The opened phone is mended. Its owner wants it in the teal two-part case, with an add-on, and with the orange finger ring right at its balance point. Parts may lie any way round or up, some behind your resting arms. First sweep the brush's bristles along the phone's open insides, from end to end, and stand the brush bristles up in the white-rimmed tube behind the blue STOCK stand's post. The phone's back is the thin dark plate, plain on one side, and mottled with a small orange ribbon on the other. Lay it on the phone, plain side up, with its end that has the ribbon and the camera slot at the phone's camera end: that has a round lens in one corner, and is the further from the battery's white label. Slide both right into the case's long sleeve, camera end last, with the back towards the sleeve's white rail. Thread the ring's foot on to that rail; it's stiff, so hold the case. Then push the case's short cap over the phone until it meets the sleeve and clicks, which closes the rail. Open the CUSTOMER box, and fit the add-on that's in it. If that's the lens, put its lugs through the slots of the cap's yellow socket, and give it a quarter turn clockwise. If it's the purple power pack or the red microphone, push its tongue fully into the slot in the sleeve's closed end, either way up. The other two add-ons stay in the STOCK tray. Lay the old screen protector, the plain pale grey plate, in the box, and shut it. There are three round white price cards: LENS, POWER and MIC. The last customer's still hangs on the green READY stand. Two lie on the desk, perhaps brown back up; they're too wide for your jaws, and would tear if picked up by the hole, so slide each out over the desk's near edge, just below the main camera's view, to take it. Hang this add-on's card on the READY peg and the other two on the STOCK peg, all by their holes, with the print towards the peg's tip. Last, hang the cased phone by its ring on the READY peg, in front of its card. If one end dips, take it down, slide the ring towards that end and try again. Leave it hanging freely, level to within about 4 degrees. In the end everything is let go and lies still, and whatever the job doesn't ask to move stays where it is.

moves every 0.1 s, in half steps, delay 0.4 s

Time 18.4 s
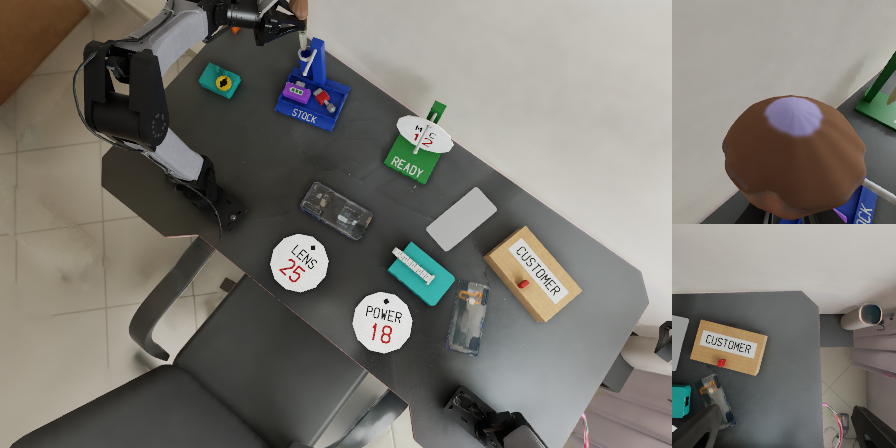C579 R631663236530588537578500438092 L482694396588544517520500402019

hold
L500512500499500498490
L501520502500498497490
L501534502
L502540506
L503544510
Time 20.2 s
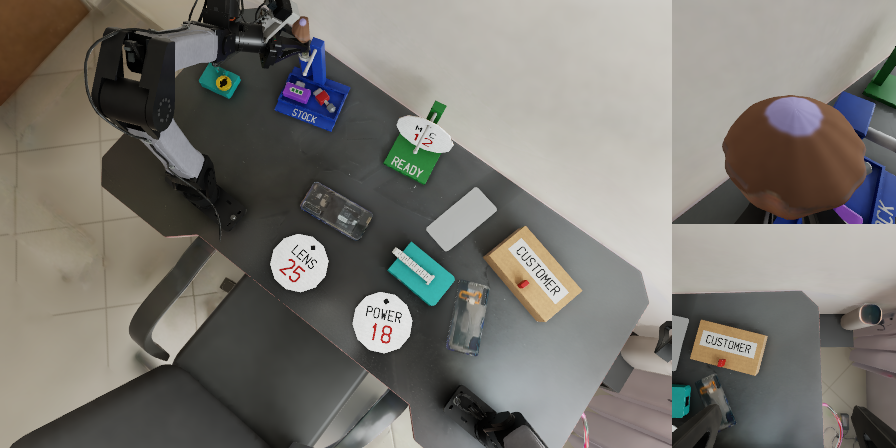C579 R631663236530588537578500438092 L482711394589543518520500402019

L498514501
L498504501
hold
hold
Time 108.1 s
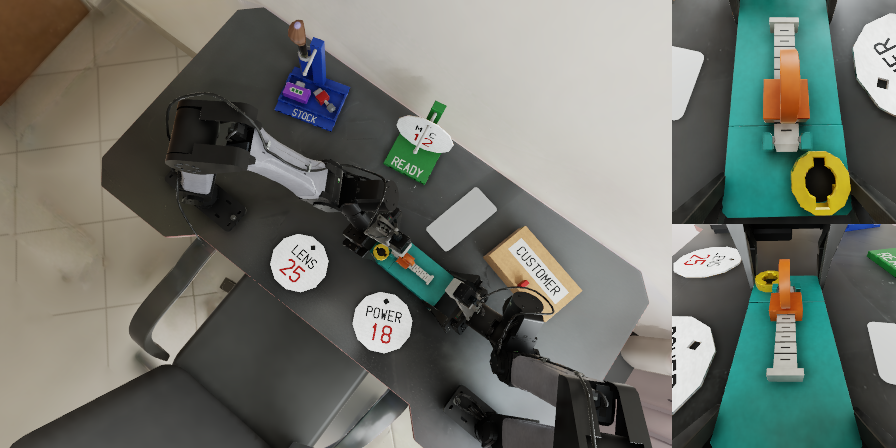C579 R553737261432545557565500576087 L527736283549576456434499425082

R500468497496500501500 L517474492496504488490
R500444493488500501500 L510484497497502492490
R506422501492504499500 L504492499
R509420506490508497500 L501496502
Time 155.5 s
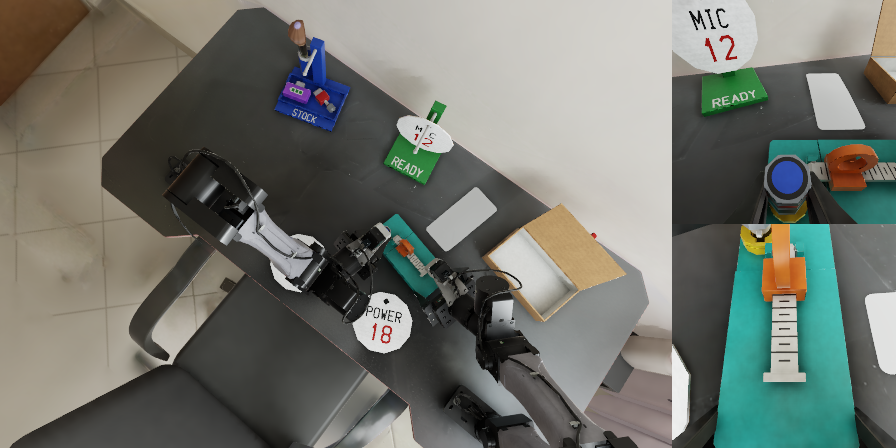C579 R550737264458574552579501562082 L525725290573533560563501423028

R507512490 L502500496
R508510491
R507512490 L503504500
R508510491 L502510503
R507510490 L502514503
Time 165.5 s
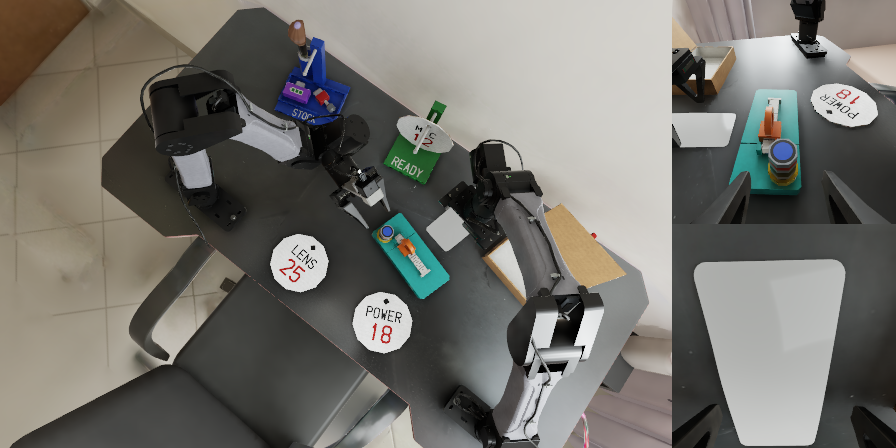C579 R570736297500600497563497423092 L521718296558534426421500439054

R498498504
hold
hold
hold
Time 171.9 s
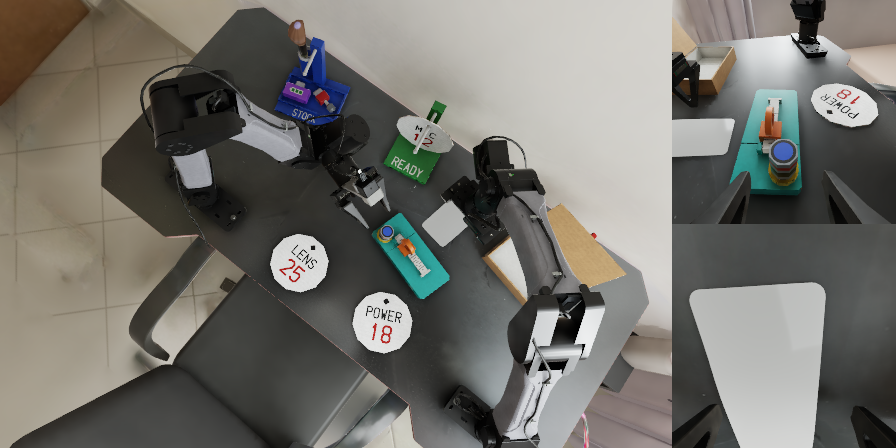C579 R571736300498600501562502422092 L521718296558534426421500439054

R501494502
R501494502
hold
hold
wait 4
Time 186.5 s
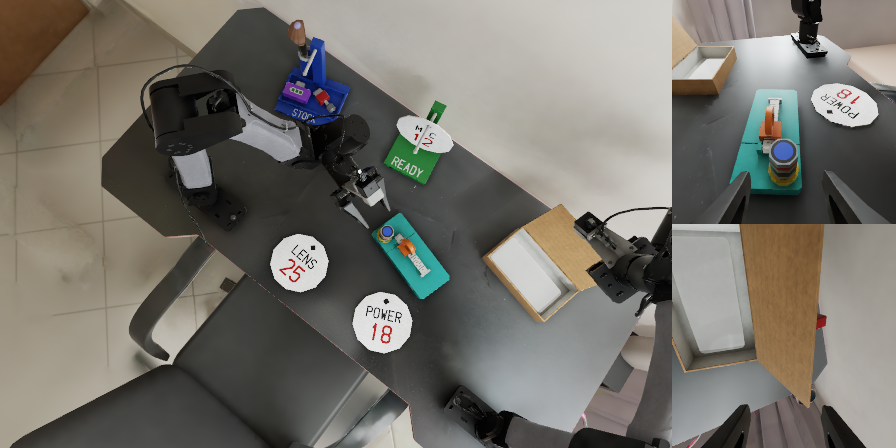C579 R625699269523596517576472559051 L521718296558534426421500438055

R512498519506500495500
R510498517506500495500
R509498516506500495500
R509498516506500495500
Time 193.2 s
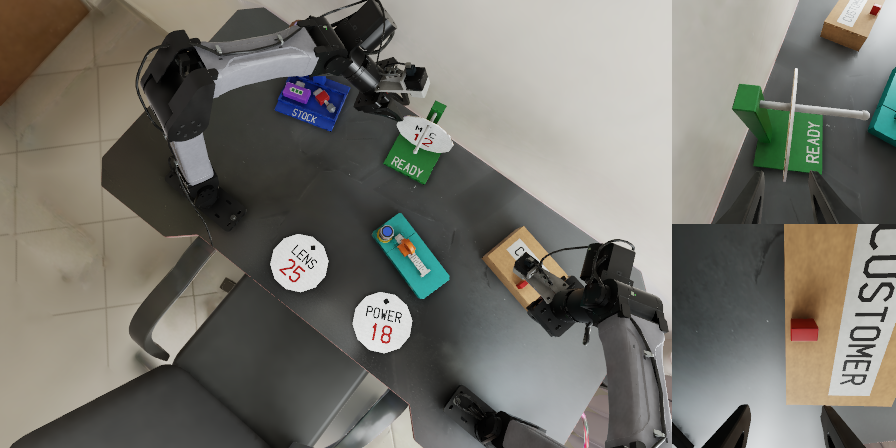C579 R602719250500600499579500561050 L534701348569567472463500407034

L499494498
L500492500
L502492499
L502492499
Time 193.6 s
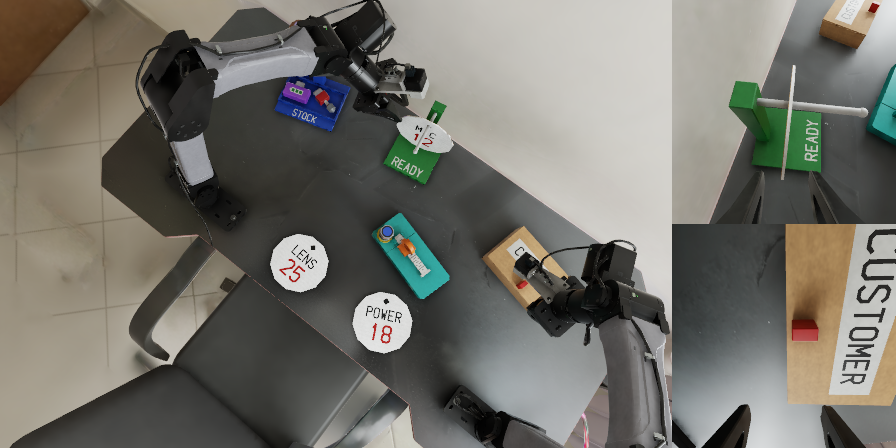C579 R602719250500600499579501561050 L533701348568568472462499407034

L502492499
L502492499
L502492499
L502492499
L502492499
L500494500
L500494500
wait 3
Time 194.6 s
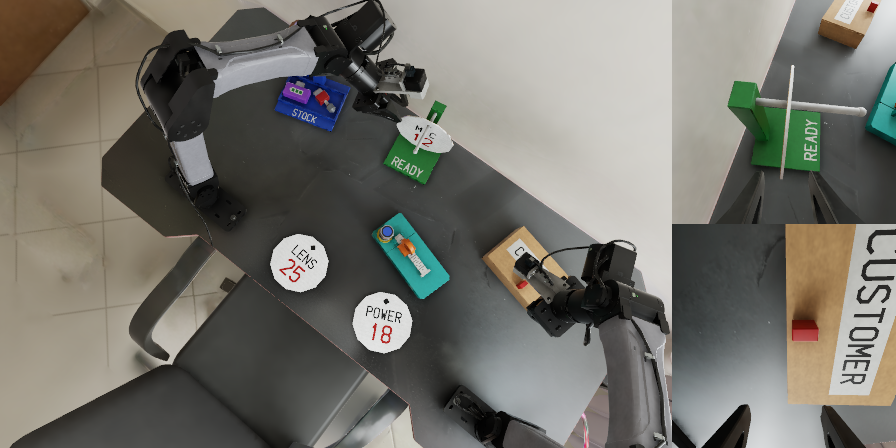C579 R602719250500600499579501561050 L533701348568568472462499407034

hold
hold
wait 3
L524506492501500494500
L547510482502502489500
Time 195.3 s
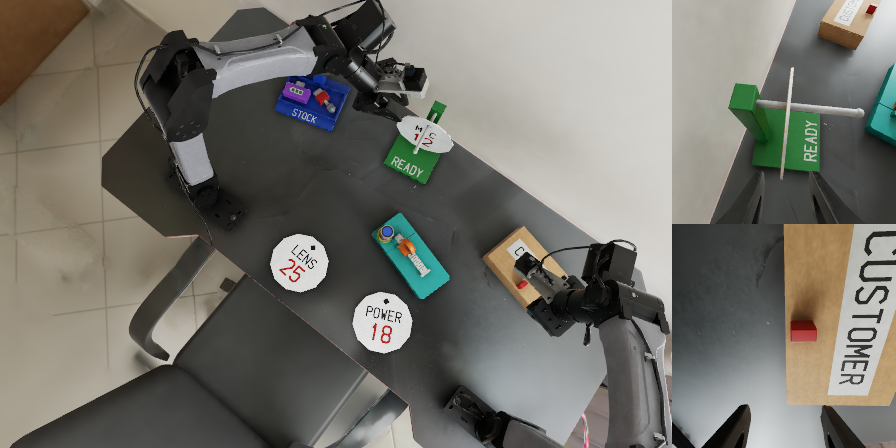C579 R602719250500600500579500561050 L533700348568567472462500407034

L554520479502502489500
L556536478500502493500
L544554482498500501490
L534570489496498508490
L519568498497496512494
L509560506498496511500
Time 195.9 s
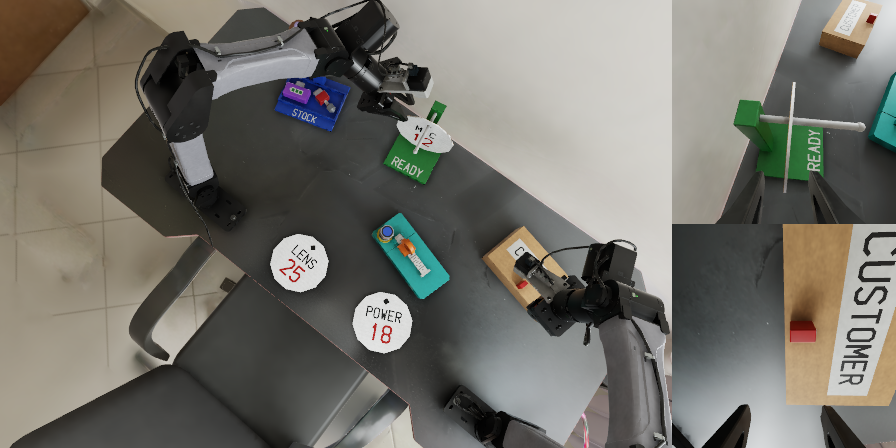C579 R602719250500600500579500561050 L537698346572563472461503408034

L508550507500496510500
L506548505500496510500
L508548504500498510500
L508548504500498510500
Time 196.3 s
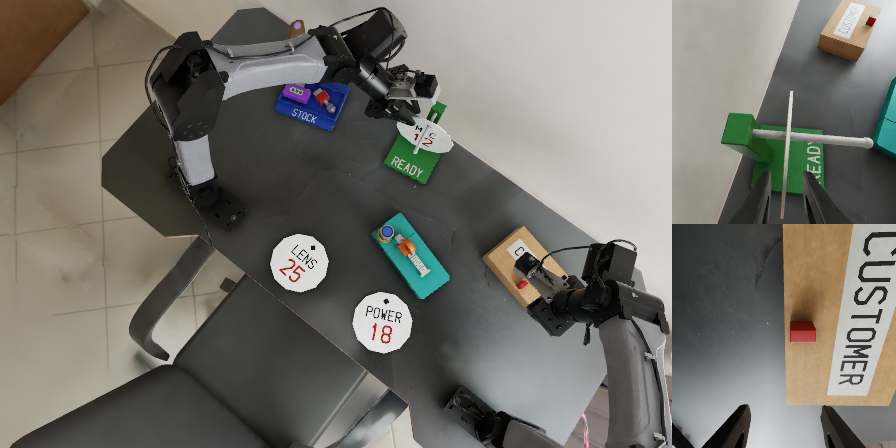C579 R602719250500600500579500561050 L539701345571564470461501408024

L508548504500496510500
L507546502500496510500
L506538505500496507500
L505524504
L506510501
L503504498
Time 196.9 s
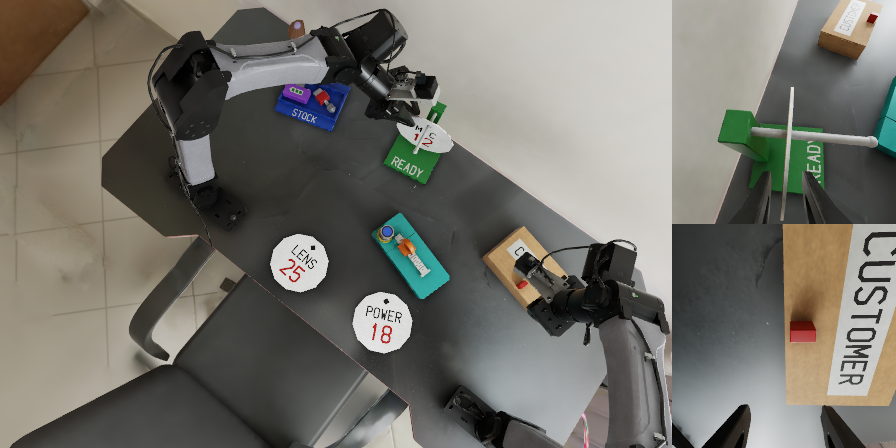C579 R602719250500600500579500561050 L540705345570565470461499408024

L502504496
L498506497
L496506498
L496508498
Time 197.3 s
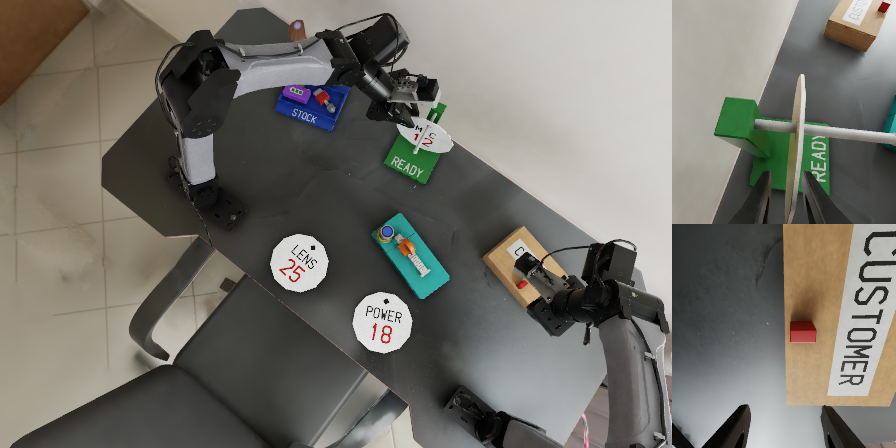C579 R602719250500600500579500561050 L540707346569567472463499407024

L495508496
L496506498
L496504498
hold
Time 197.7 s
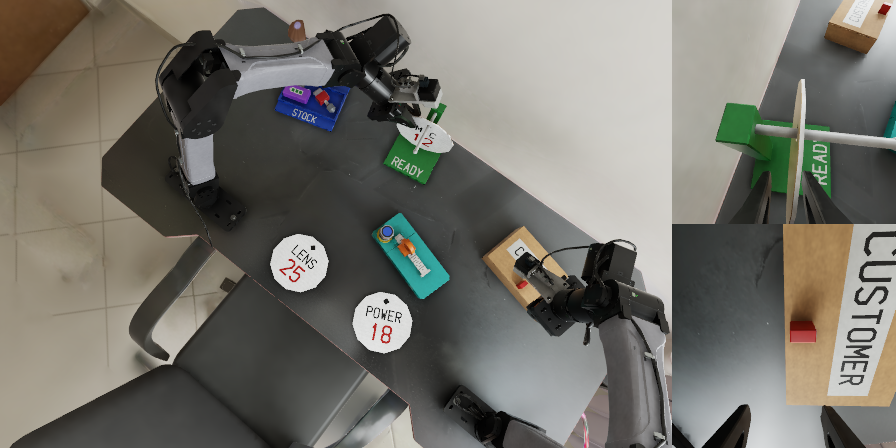C579 R602719250500600500579500561050 L541707346570566472463500407024

hold
hold
hold
hold
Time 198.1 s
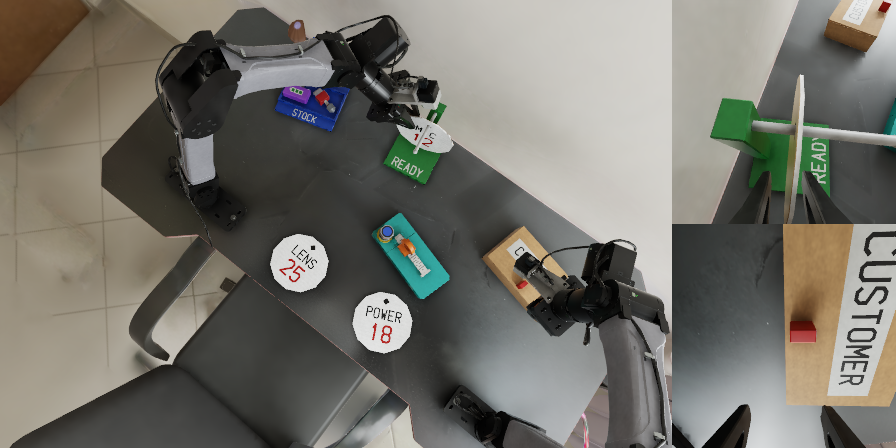C579 R602719250500600500579500561050 L540708346569567472463499407024

L500498500500502500476
L500498500500500500476
L500498500500500500491
hold
hold
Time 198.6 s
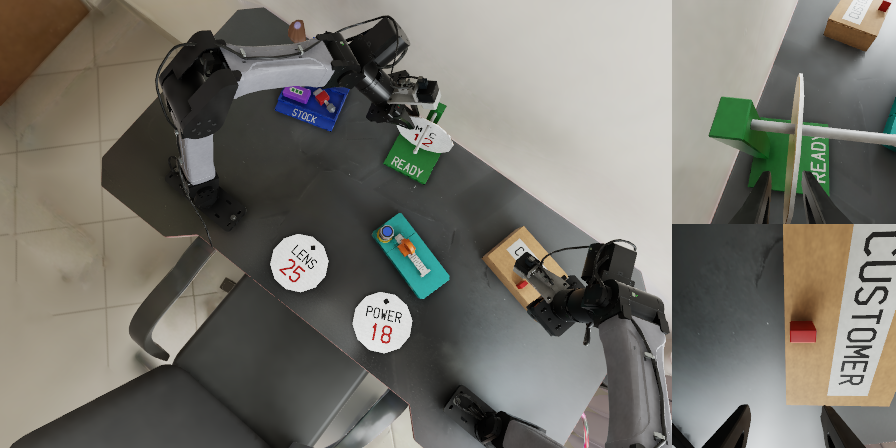C579 R602719250500600500579500561050 L540708346569567472463499407009

hold
hold
hold
hold
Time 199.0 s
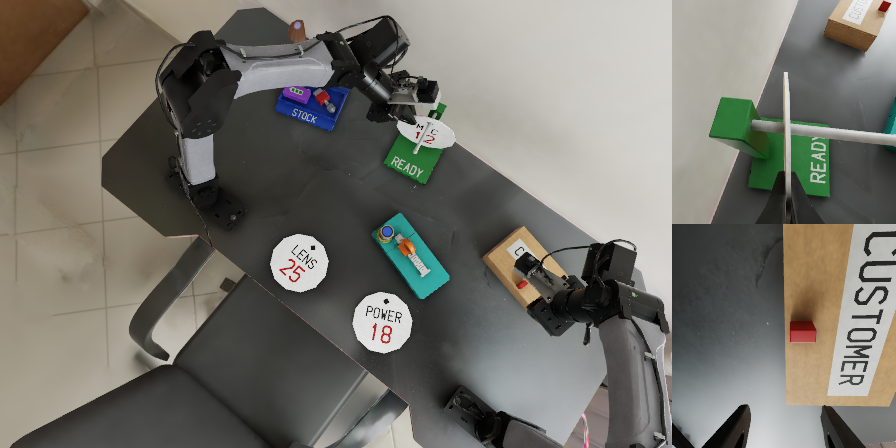C579 R602719250500600500579500561050 L540708346569567472463499407002

hold
L496486491502500499498
L491474482504500495498
L484476469504500495498
L477476460504500495498
L475474454504498495498
L476476455504498495498
L479476458502498493498
L480476460502496493498
L483476468502496493498
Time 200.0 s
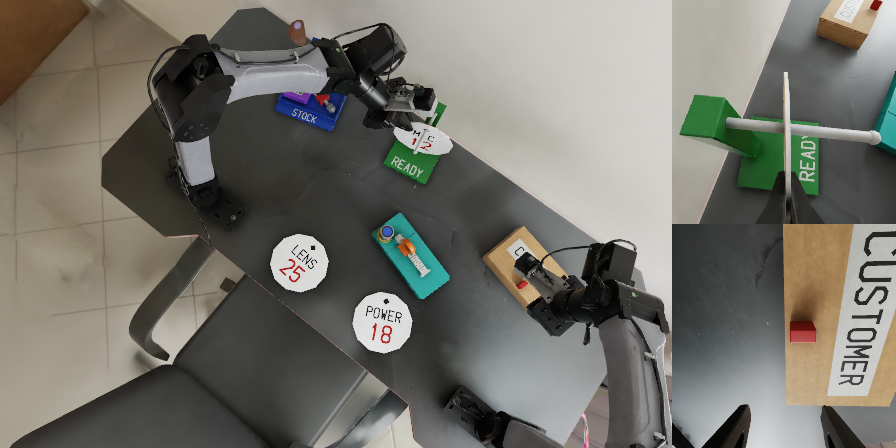C579 R602719250500600500579500561050 L537708340568567471462499408002

L487478472502498493498
L491478482504498492498
L493478488504498492498
L495480486502498493498
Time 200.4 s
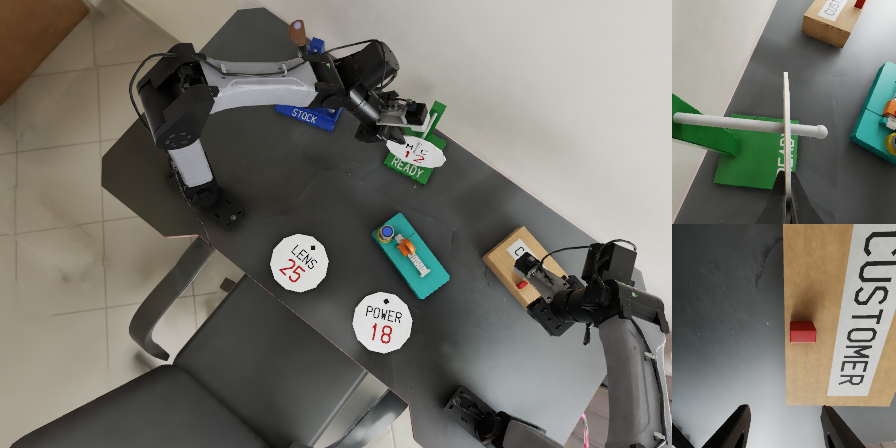C579 R602719250500600500579500561050 L534708334568567470462498408002

L495484486504498495498
L496490488502498496498
L497494490
L497494490
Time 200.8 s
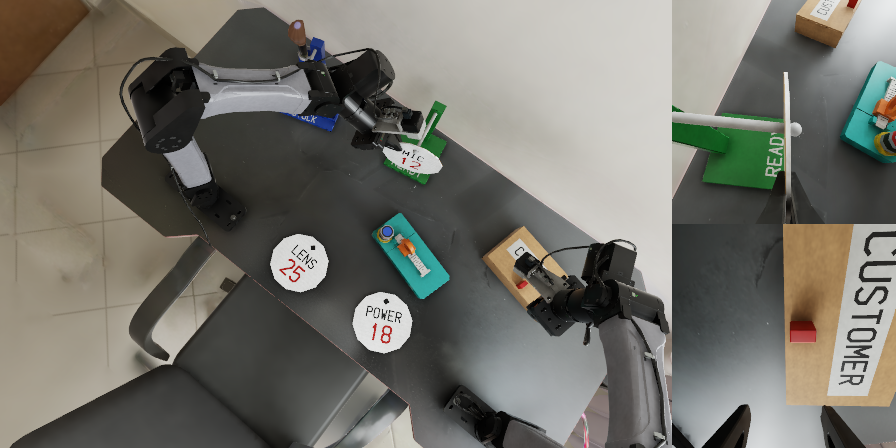C579 R602719250500600500579500561050 L532708331568567471462498407002

L497494490
L497494490
L496494491
L496494491
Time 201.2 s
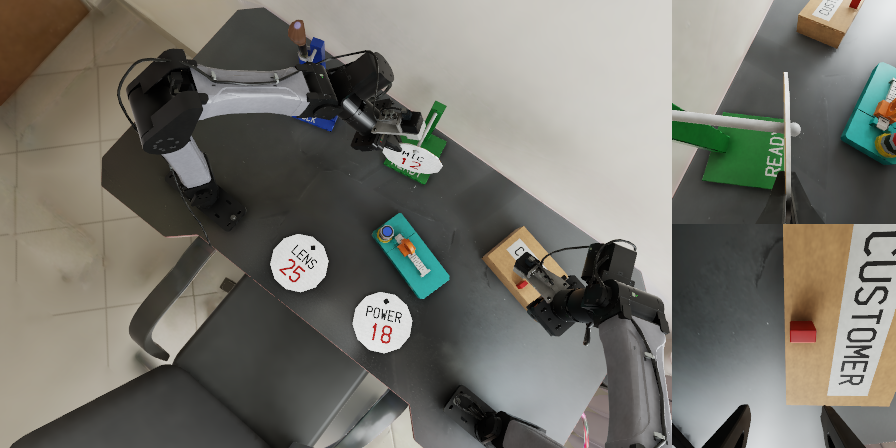C579 R602719250500600500579500561050 L532708331569567472463499407002

L496494491
L496494491
L496494491
L496494491
L496494491
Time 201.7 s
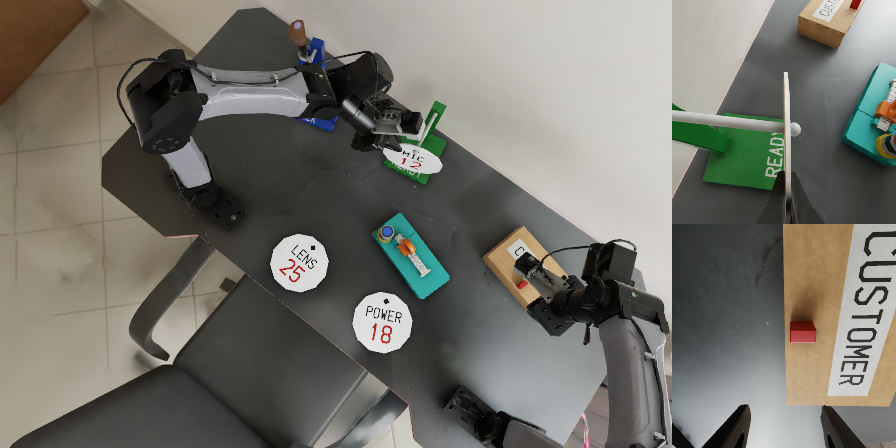C579 R602719250500600500579500561050 L532708331569567473464499407002

L498496494
L499498496
hold
hold
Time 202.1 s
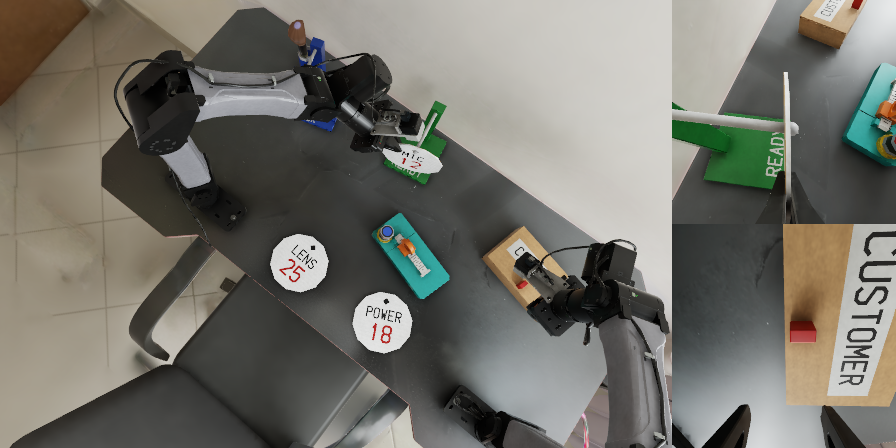C579 R602719250500600500579500561050 L532707330570567473464500407002

hold
hold
L502498506
L502498506
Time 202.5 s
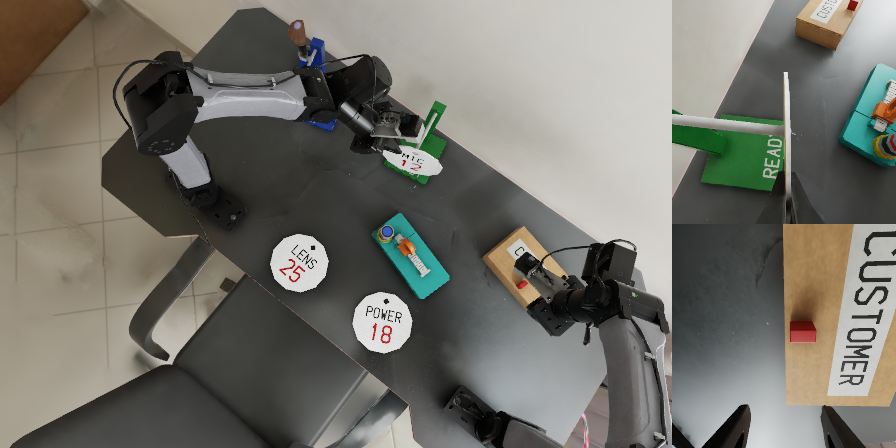C579 R602719250500600500579500561050 L532707329569566472463500407002

L502498506
L496498498
L490498490500500500498
L481498474
L475496461
L463496461500498503498
L454496475501494504498
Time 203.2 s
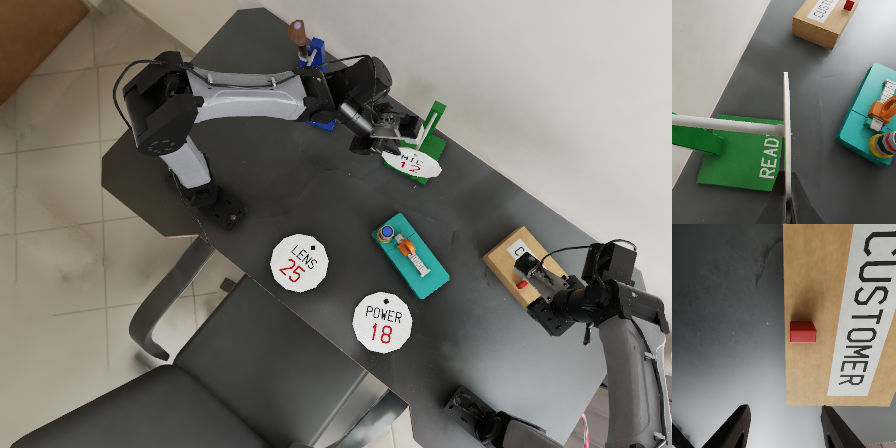C579 R602719250500600500579500561050 L531707328569567471462499407002

L428496497499492506498
L402498506496492508498
L377498520493492508498
L364496530492492506498
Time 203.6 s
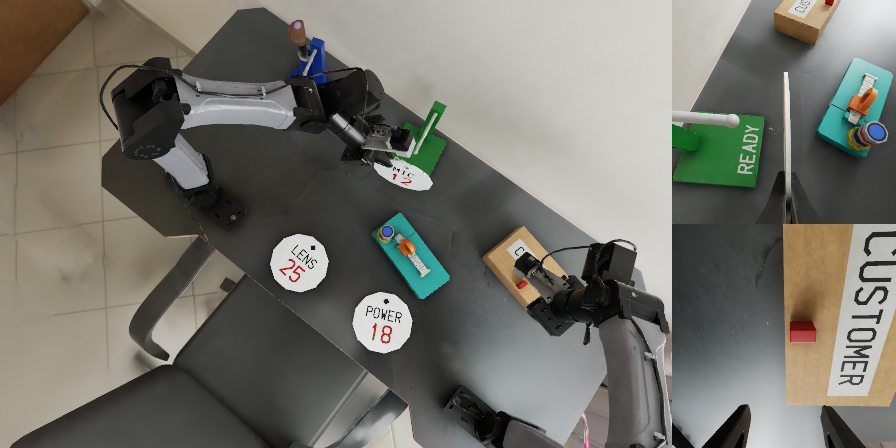C579 R602719250500600500579500561050 L525707321567567468460497409002

L362498539492494503498
L363500541492498503498
L375494554494498499498
L384488562498500497498
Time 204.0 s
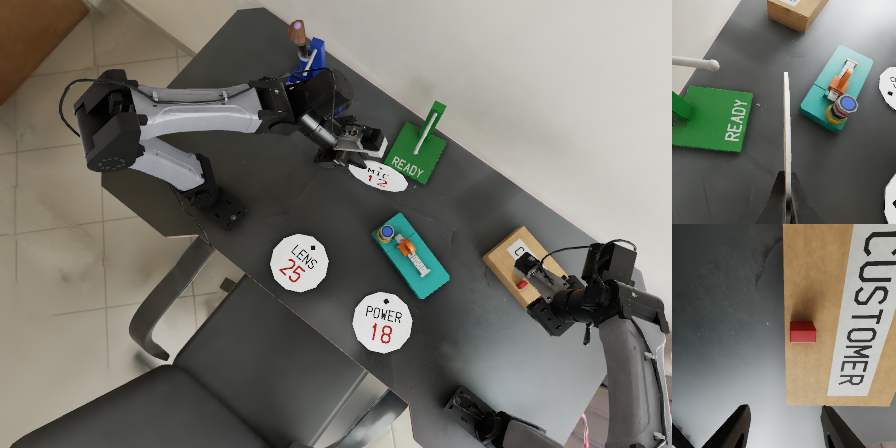C579 R602719250500600500579500561050 L511706322567567469464494407002

L395498574498500497498
L405500584499502496498
L427500593504506495498
L443504593510508493498
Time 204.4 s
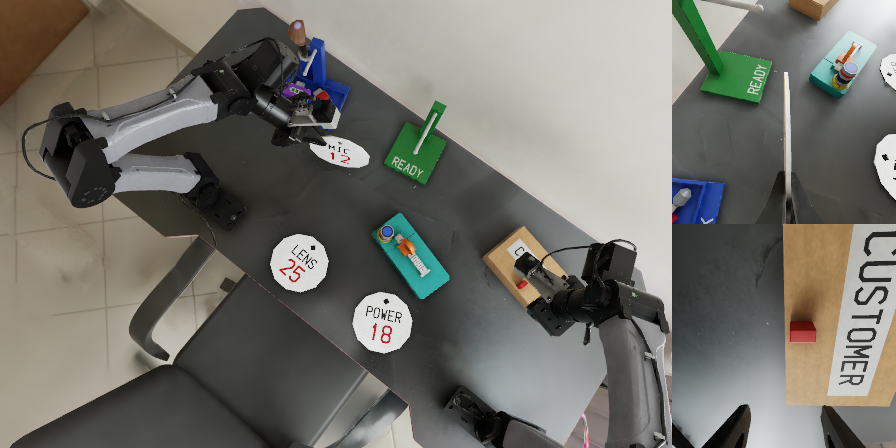C579 R602719250500600500579500561050 L491703335571566476473493404002

L462504576510510493498
L478502567510510493498
L496498558508508494498
L507496555508506494498
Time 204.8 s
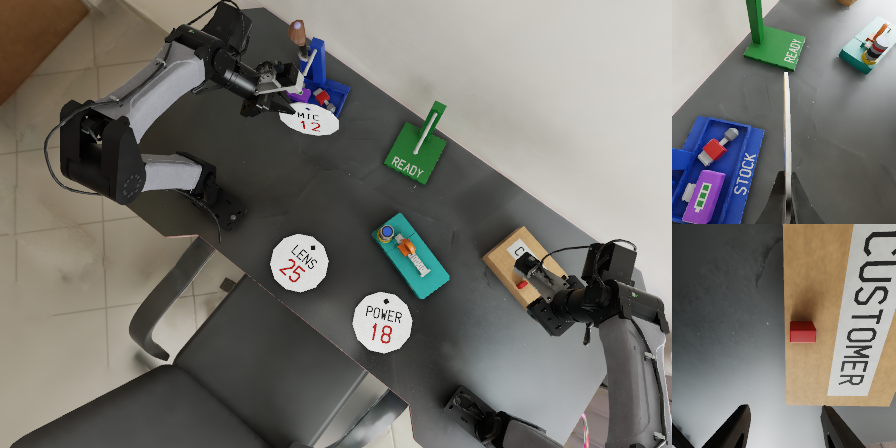C579 R602719250500600500579500561050 L475705355573566483482495402002

L513498543502504496498
L515500536
L510504523500502500498
L504506509500502503498
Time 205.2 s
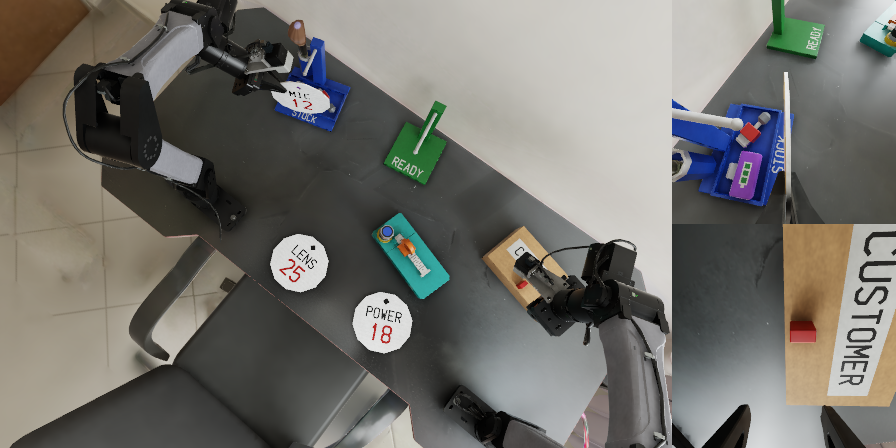C579 R602719250500600500579500561050 L472706365574566485479501402002

L502504506
L500504507
L500504507
L500504507
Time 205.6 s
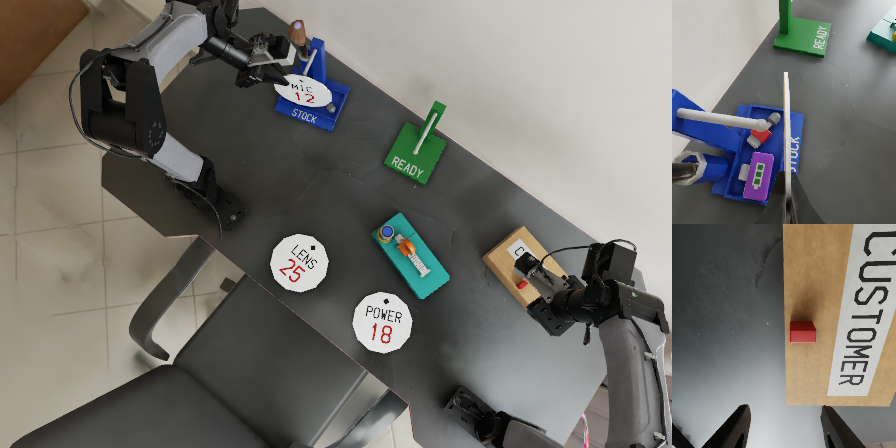C579 R602719250500600500579500561050 L473707368573566485478502402002

L500504507
L500504507
L499504506
hold
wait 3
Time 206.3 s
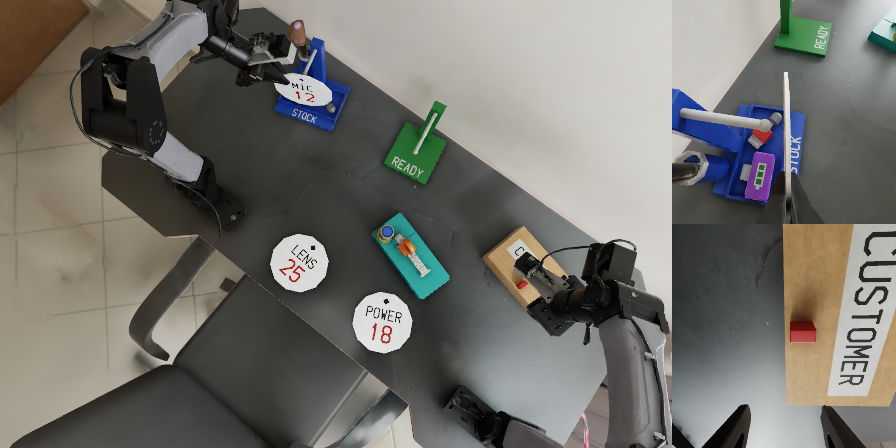C579 R602719250500600500579500561050 L473707369573566484478501402002

hold
hold
L504500505
L507500510
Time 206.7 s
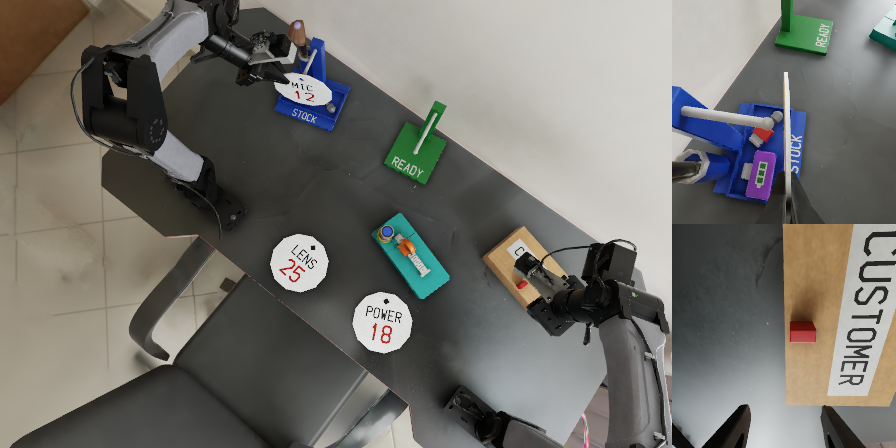C579 R602719250500600500579500561050 L473707370573567485478502402002

L507500512500500500498
L508500511
L506500511
L507500512
L504500509
L503500508
L501500504
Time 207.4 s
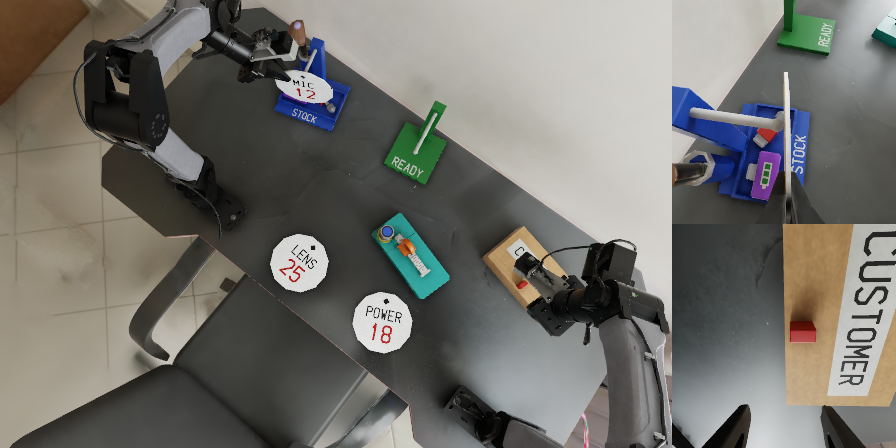C579 R602719250500600500579500561050 L474707371573567484477501403002

L501500504
L501500504
L501500504
L501500504
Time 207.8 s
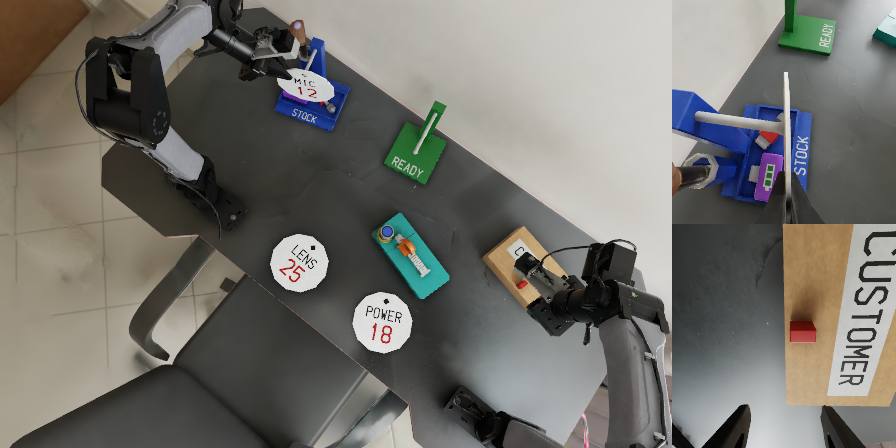C579 R602719250500600500579500561050 L475707372573567484477501403002

L501500504
L501500504
L501500504
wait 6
L502500506
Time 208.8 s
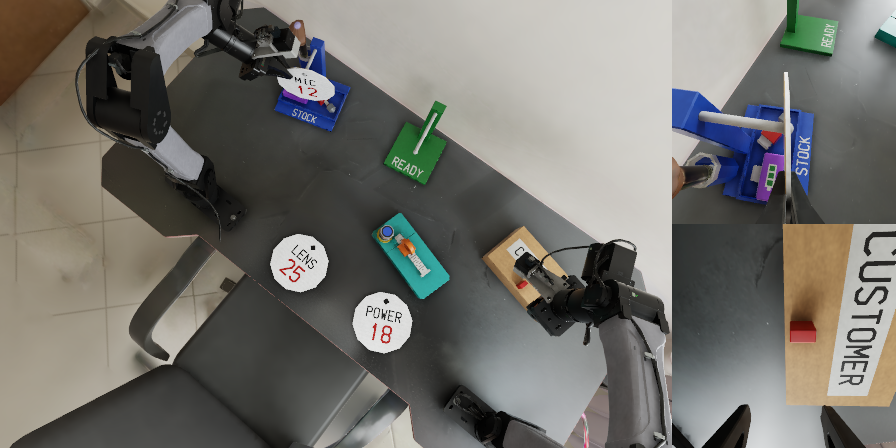C579 R602719250500600500579500561050 L475707372573567485478502403002

L505500514
L510502523
L512500526
L512500529
L513502530
L514502529
L514504529
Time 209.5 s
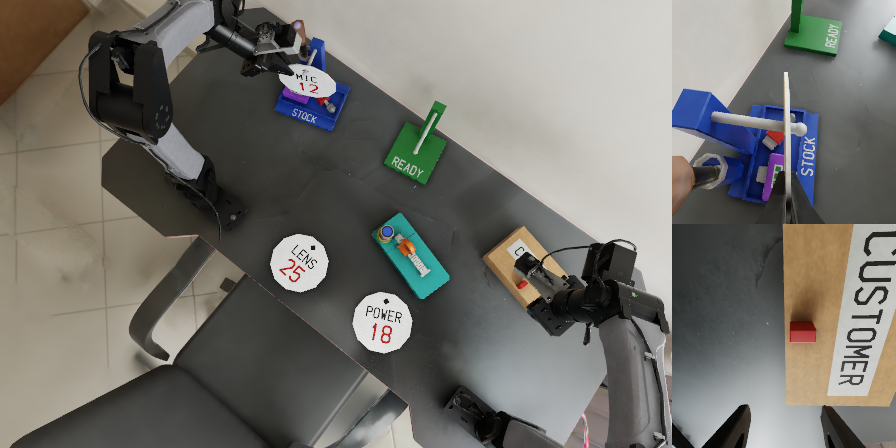C579 R602719250500600500579500561050 L476707376573567484478502403002

L509504518
L506502508
hold
hold
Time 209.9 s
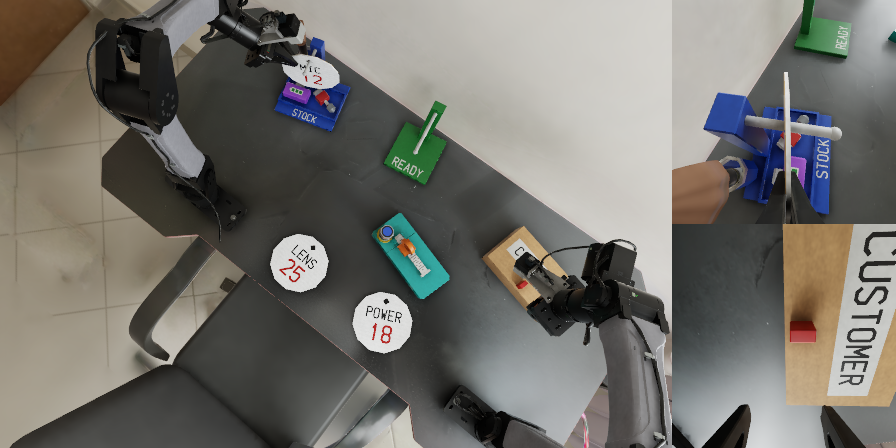C579 R602719250500600500579500561050 L478707381573566485478502402002

hold
hold
hold
hold
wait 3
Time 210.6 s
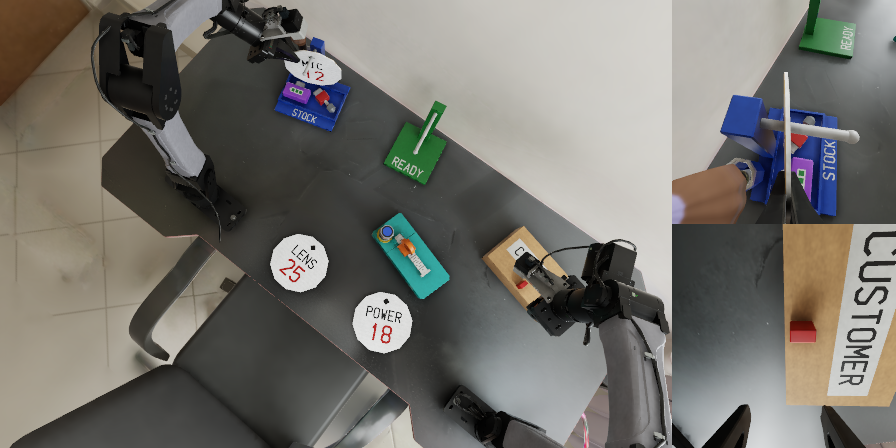C579 R602719250500600500579500561050 L479707382573566485478502402002

R483484498498480494500 L500502500500500500514
R466468495496460488500 L500502500500500500507
R440452497497436482500 L500502500500500500511
R423436501499420478500
R406432505505410476500 L502502499500500500505
R396438508506404475500 L499500498
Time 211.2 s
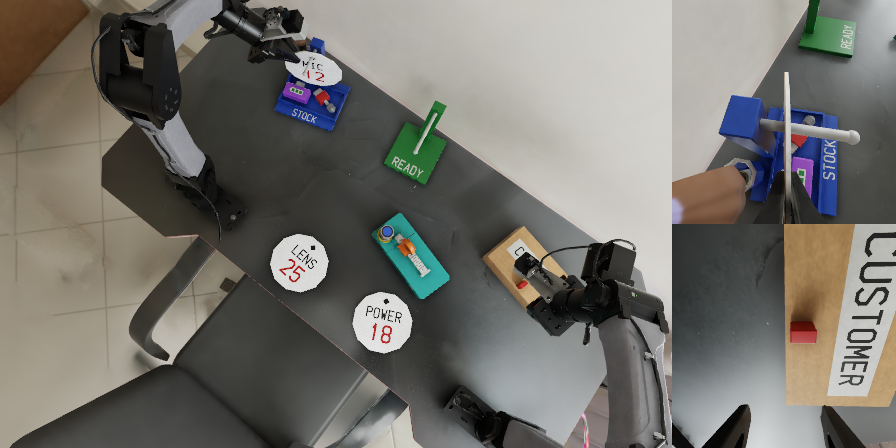C579 R601719251501600499577500564050 L479707382573567485478502403008

R382466516508402474500 L481488494496500501500
R373486528508402474500 L460474490491498502500
R369506529511402474500 L451464492490498503500
R367520533512404476500 L446462491491500502500
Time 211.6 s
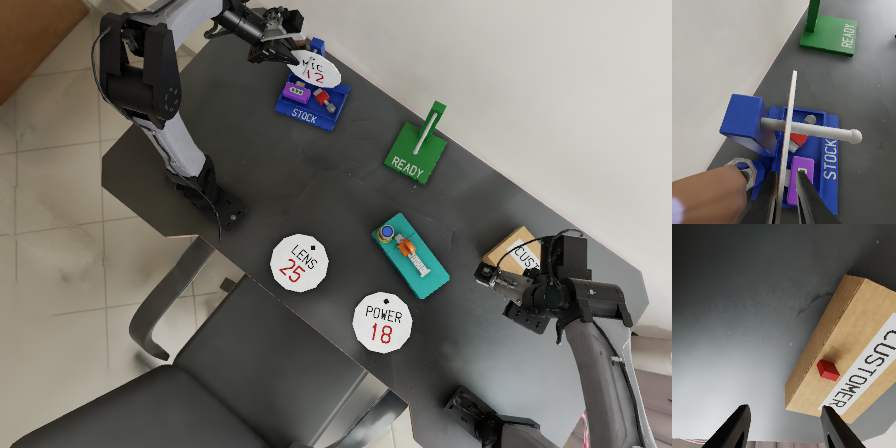C579 R583712254510599503538493592050 L479708382572567485478502403015

R370544530509404476500 L449462486490502500500
R374560525509404476500 L453464481490504500500
R390570523508408477500 L458466487493504500500
R402576519509410478500 L461466495497504500500
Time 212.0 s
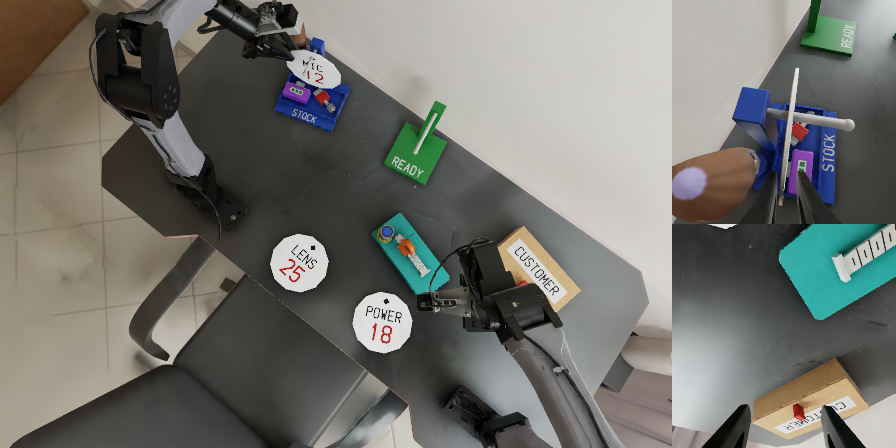C579 R560713255517598512483491598050 L474703384572568486479502402015

R428570517508424481500 L476478491
R445560514508434484500 L488492487494504499500
R464546512505448486500 L494500482493504500500
R475538506502454486500 L494500482493502500500
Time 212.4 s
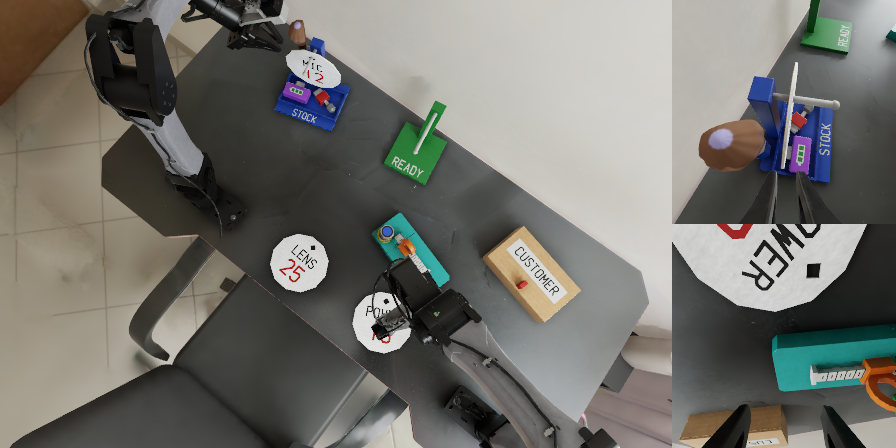C579 R540723256519596522438494578050 L469698386572568487479504402015

R488518507503470490500 L494498482493502500500
R498500507504482495500 L492498483493502500500
R504496505502492496500 L492498483493502500500
R505496504503494498500 L492498483493502500500
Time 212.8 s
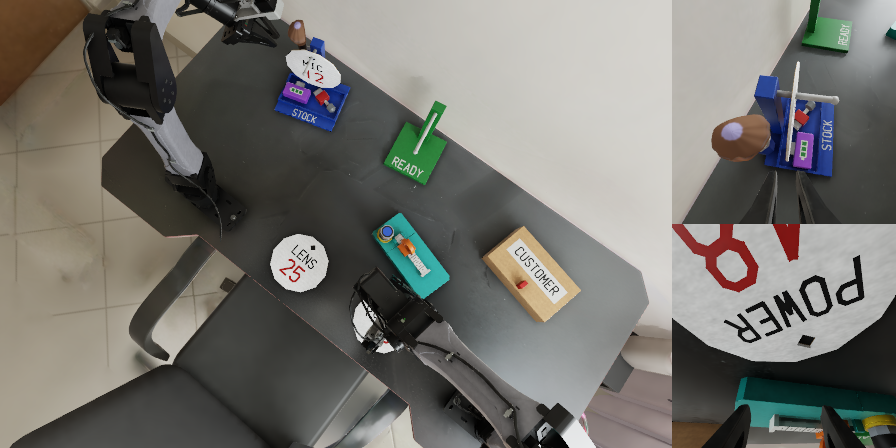C579 R533731257517595528418498557050 L468697387572568487478505403015

R502496503 L495498486493500500500
R502496503 L496498491
R502496503 L496498495
R505496504 L496498498
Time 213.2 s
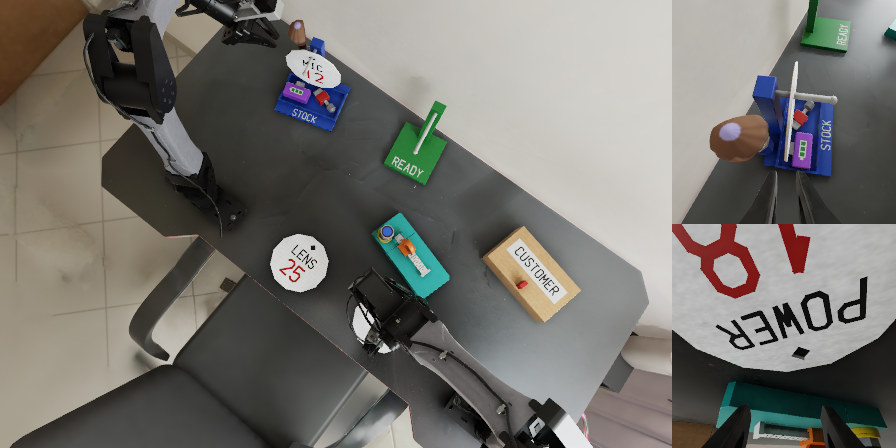C579 R532732257517594528414500552050 L468697386572568486477504403015

R504496502
R503496500
R503496500
R503496500
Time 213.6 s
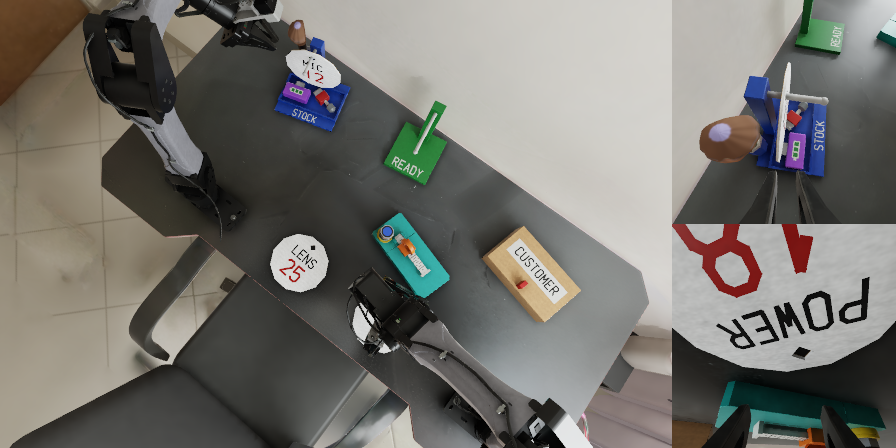C579 R532732257517594529414500551050 L467697384572568484477501403015

R500494500
R500494500
R498494501
R498496501
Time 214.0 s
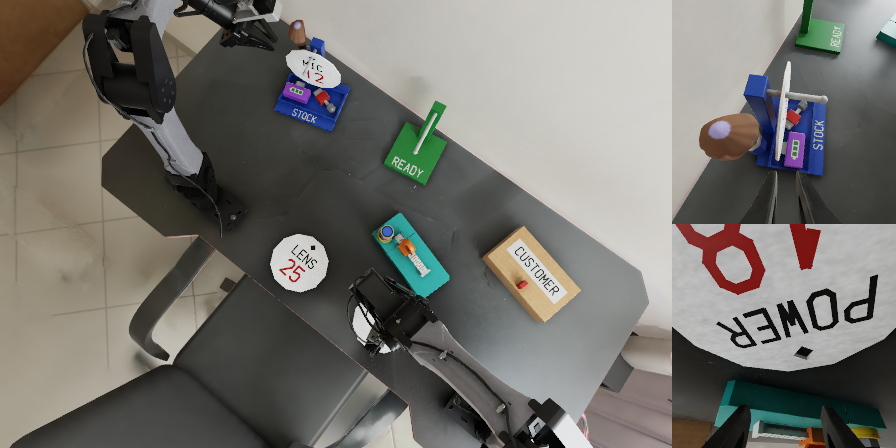C579 R532732258517594529413500550050 L467697384572568484477501403015

hold
hold
hold
R500516503
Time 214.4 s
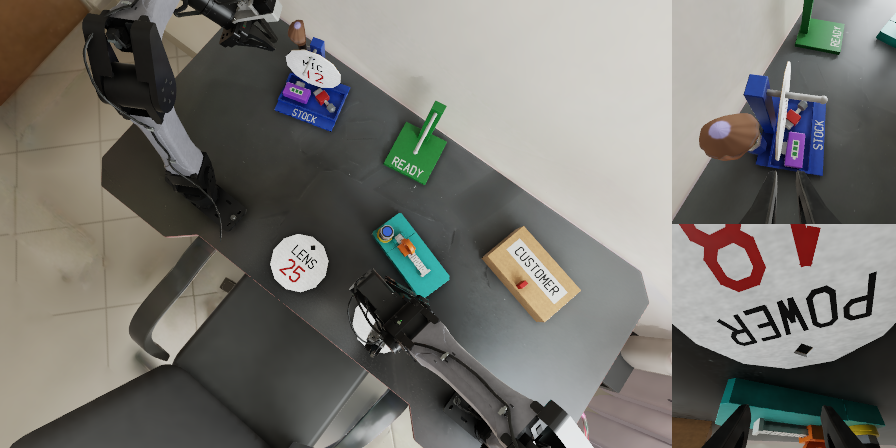C579 R532732258517594530413500550050 L467697384572568484477501403015

R499530506501502502500
R501536504
R503538500
R503536500
R503534500496502498500
R504534499495502496500
R505538496494502495500
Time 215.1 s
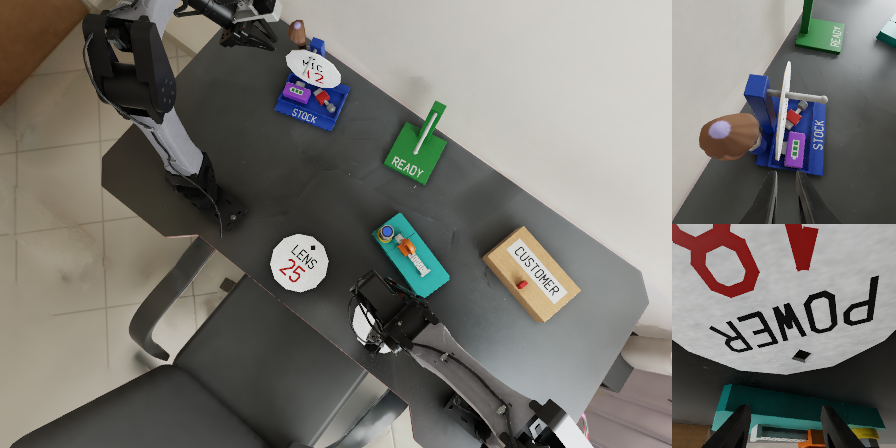C579 R532733258516594531413498550050 L467697384572568484477501403015

R506536495492502493500
R508534494492502493500
R506530495494502495500
R506528495494502495500
